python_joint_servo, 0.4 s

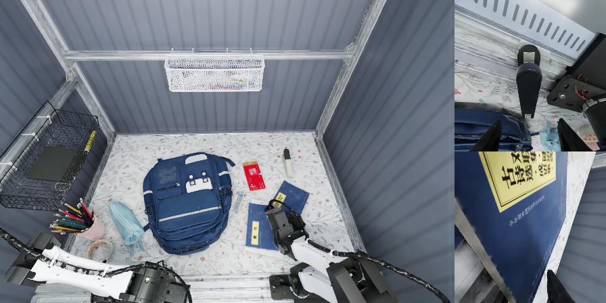R joints 22 65 9 -3 44 -35, 228 -334 35, 61 -49 -62, 40 -48 78, 35. L joints -101 70 46 -73 -9 55, 1 154 92, 19 9 -98, -40 92 1, 59. Camera -114 -67 903, 63 0 -78, -1 -100 -1
right.servo_j([0.385, 1.132, 0.165, -0.049, 0.774, -0.604])
right.gripper.move(0.035)
left.servo_j([-1.767, 1.216, 0.797, -1.274, -0.162, 0.965])
left.gripper.move(0.059)

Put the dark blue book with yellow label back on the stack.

right.servo_j([0.456, 1.145, 0.183, 0.006, 1.050, -0.692])
right.gripper.move(0.025)
left.gripper.move(0.058)
